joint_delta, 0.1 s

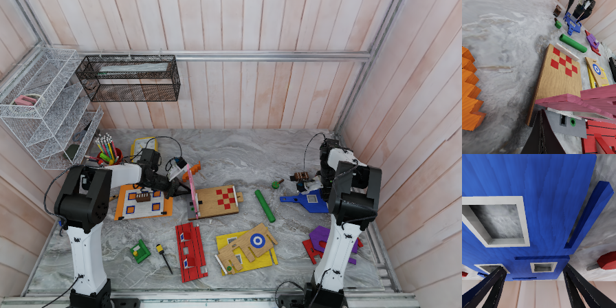R joints -13 123 87 -52 15 -103, 383 -448 15, -3 -26 -96, 100 -3 -2, 78. L joints -10 123 74 -25 53 35, 390 96 34, 3 -81 -58, -82 -35 45, 1. Camera -124 -62 877, 64 -1 -77, -1 -100 0

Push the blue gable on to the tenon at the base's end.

R505471596328451503488 L501502498490489499501
